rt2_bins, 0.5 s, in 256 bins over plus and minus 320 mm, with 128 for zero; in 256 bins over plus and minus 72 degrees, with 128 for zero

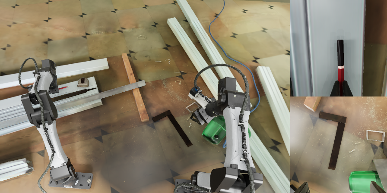R 277 -276 254, 30 30 -91, 70 -71 -1, 80. L 482 552 62, 15 44 -89, 86 39 33, 6. Camera -113 -47 949, 55 2 -83, 6 -100 2

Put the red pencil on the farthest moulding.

0 128 128 128 128 128 128 36 129 128 131 128 127 128 193
